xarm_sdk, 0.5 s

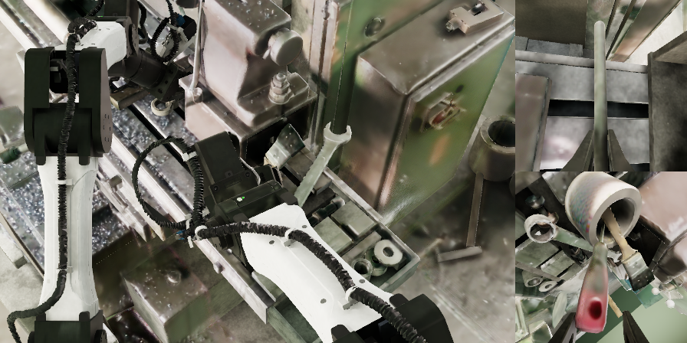R 319 125 147, 68 10 -72, 49 66 56, 42. L 522 424 19, 54 -36 -76, -32 -92 21, 13. Camera -111 -102 891, 50 30 -81, 51 -86 0
right.set_servo_cartesian([318.5, 125.2, 146.8, 142.2, 23.8, 126.0])
right.set_gripper_position(383)
left.set_servo_cartesian([522.4, 424.0, 18.9, 164.3, -37.8, -9.1])
left.set_gripper_position(116)

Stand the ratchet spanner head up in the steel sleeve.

right.set_servo_cartesian([310.6, 119.7, 163.9, 140.9, 24.4, 124.2])
right.set_gripper_position(388)
left.set_servo_cartesian([520.5, 433.4, 32.0, 164.3, -37.8, -9.5])
left.set_gripper_position(0)
